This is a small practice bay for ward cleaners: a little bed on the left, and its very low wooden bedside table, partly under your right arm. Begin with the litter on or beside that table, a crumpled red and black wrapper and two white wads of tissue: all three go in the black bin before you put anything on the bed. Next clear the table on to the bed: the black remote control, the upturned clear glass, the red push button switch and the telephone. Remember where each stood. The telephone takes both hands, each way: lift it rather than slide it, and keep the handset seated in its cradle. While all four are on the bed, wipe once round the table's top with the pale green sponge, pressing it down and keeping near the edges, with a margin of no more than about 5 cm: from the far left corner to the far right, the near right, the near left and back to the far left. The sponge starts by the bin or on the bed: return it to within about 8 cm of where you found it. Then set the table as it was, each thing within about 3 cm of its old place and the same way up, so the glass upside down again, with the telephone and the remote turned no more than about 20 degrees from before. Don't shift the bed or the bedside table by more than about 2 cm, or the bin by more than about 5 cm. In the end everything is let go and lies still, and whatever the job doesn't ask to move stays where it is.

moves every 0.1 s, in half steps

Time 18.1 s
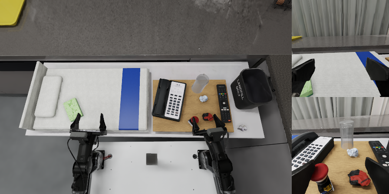C571 R562698296483521596599505516099 L429687300503499600600505497099

R502480506493504504500
R505460511486506510500
R515462510464516518500
R523464508448526529500
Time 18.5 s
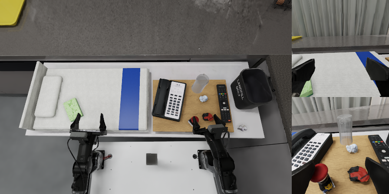C571 R563698297485532594599510513099 L429687300503499600600505497099

R525456510448534537494
R526452512453538540494
R523468515450540537490
R521488515443544534493
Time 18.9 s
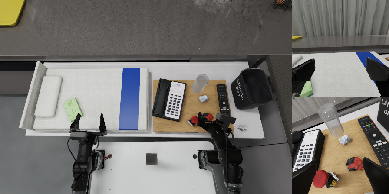C571 R567695297494562578594530483088 L429687300503499600600505497099

R521500515440548529490
R525500514440552525493
R526500512441554518494
R521502507440552516500
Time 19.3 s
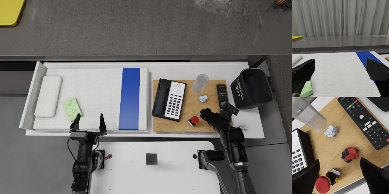C571 R570697298500583555582532452079 L429687300503499600600505497099

R519510503441554512500
R520514499439554506500
R519522501448540500500
R515526502460526497500
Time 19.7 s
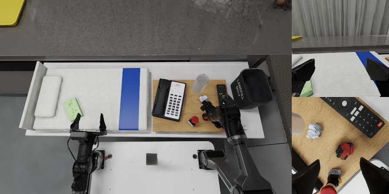C571 R571701300504597524563516424078 L429687300503499600600505497099

R515516500476514494500
R513502496486508494500
R513490494492504494500
R513488494495502495500
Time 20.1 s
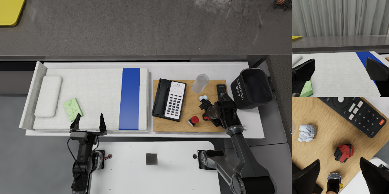C571 R571706301506599514559508420078 L429687300503499600600505497099

R511488493495502495500
R511486493495502495500
R511490493495502497500
R509494493
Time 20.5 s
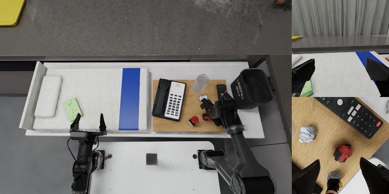C571 R572704301507599513559507420078 L429687300503499600600505497099

R505498496
hold
hold
hold
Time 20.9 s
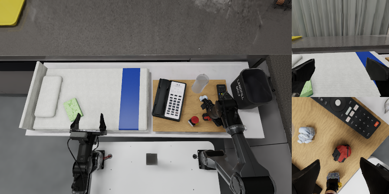C571 R573704300507599513559506419078 L429687300503499600600505497099

R499528498498496499500
R499558498496492499500
R501574496494490500500
R499576498496490499500
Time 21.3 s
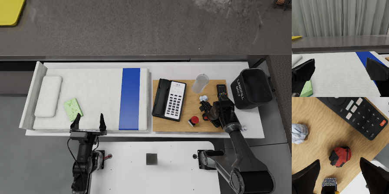C571 R573712300507599509561503421078 L429687300503499600600505497099

R500558500498492501500
R500544500
R500526500
R498516499
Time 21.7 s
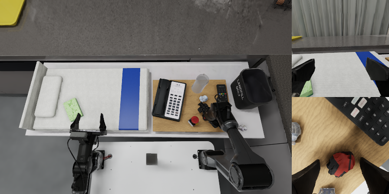C571 R573718300507599509563502423078 L429687300503499600600505497099

R499508496
R498506494
R498506494
R498508494
R499506496500500500460
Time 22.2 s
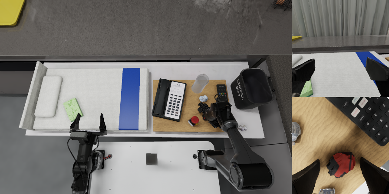C571 R573718300507599509564502423071 L429687300503499600600505497099

R499506496500500500460
R498504499500502500460
R495500497501502502460
R497500497501502502460
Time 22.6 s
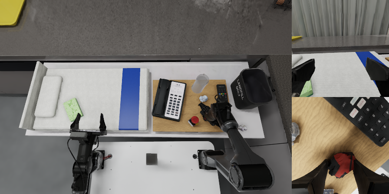C571 R574718300508599509564502423047 L429687300503499600600505497099

R497500497501500502460
R495500497
R497500497
R497500497
R497500497
R498500499
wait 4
R508462512504500499490
R515424525510498497490
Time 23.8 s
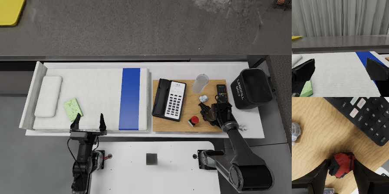C571 R574716300507599510564504423047 L429687300503499600600505497099

R553396543519488493490
R589386552524480489490
R615394556523472487490
R622402560523468485490
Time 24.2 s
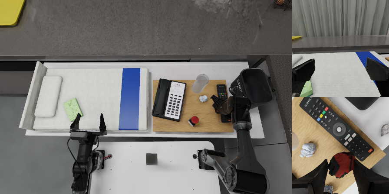C571 R587701307508597521570509429047 L429687300503499600600505497099

R625404561524466483490
R625404563524464481490
R628404564525462479490
R628402564527460476490
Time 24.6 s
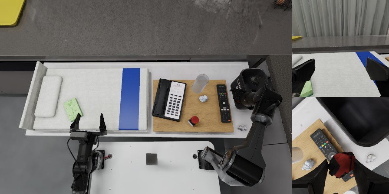C571 R607688316510594532582510444047 L429687300503499600600505497099

R627410571526452472490
R625416578523446471490
R609444586519436470490
R589470592515430471490
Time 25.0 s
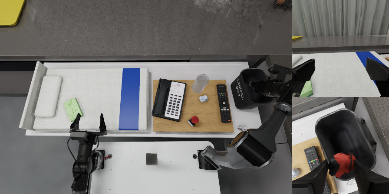C571 R626682327508591542596504473047 L429687300503499600600505497099

R552510577511440478490
R525536562506454486490
R510530543508476492490
R507516533512490492490
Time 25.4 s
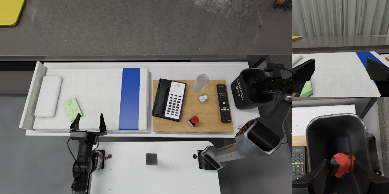C571 R631693333500592540600502497047 L429687300503499600600505497099

R501490527514496492516
R500472523514498492516
R500462521514500492513
R499460519514500492500
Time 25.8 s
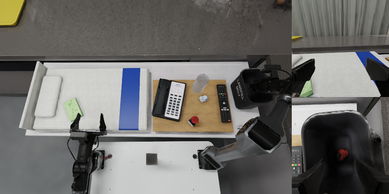C571 R631696334499592540600502498061 L429687300503499600600505497099

R501460518514500492500
R500460516514500492500
R500462515513500494500
R499468511509500495500
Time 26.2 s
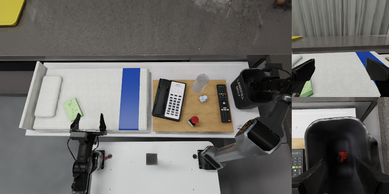C571 R631693336501590544600500498061 L429687300503499600600505497099

R500478506505500496500
R501486504
R502494501
hold
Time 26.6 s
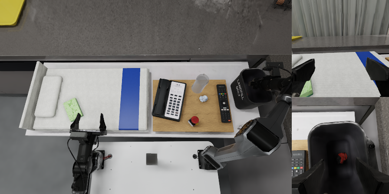C571 R631691336502589545600499499061 L429687300503499600600505497099

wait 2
R499468480502510501500
R495436460502518501500
R486448412499542513500
R480478375494562522500
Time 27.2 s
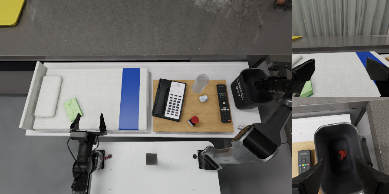C571 R630682329507588548599500486061 L429687300503499600600505497099

R477516355490576532500
R474538354489580534500
R476550361488580532509
R476558366488580532509
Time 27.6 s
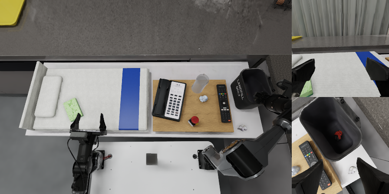C571 R625683307513590541583513445067 L429687300503499600600505497099

R479576379486580531509
R481590387484580531506
R488610404477580529506
R498620416474580528500
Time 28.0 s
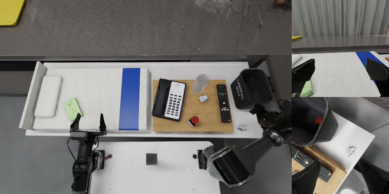C571 R622692293515594532554519418076 L429687300503499600600505497099

R505634443468576525500
R508644462461570523500
R509634479466550520500
R505618482473530514500
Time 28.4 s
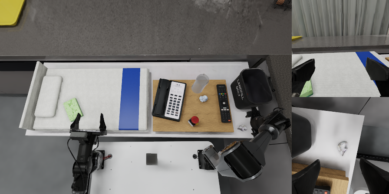C571 R623712288514598512513510401077 L429687300503499600600505497099

R501580481479510508500
R497552480483502507500
R494534479485498506500
R494528477486498508500
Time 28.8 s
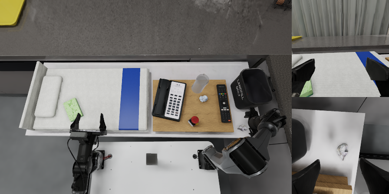C571 R624716288514599510509509401077 L429687300503499600600505497099

R491528475486496508500
R491528475486496508500
R492524479488498508500
R494514485491498505500
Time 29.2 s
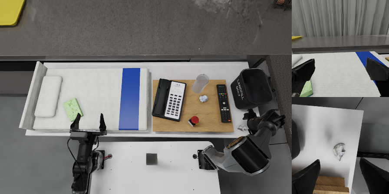C571 R624719286512599505510504401077 L429687300503499600600505497099

R495508491495500504500
R496502495
R497502497
hold
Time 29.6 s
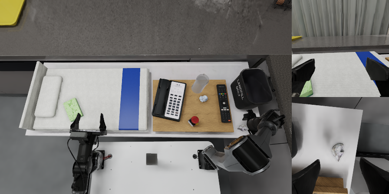C571 R624720286511599504510503401077 L429687300503499600600505497099

hold
hold
R508524506500500500489
R518548512499500498489
R518560514499500498495
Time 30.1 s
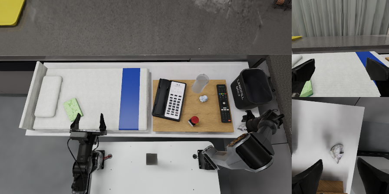C571 R624725286509600502510501400067 L429687300503499600600505497099

R520558513
R513544511
R509532510
R507516509
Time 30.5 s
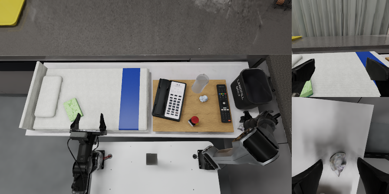C571 R626732287510600502510501400067 L429687300503499600600505497099

R504506507
R504500505
R502500506
R502500506
R502500506
R502500506503498497460
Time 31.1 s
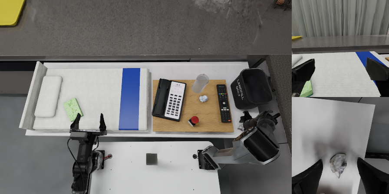C571 R626733287510599502510501400060 L429687300503499600600505497099

R504500505503498497460
R501500504501498498460
R501500504502500499466
R501500502502500499469
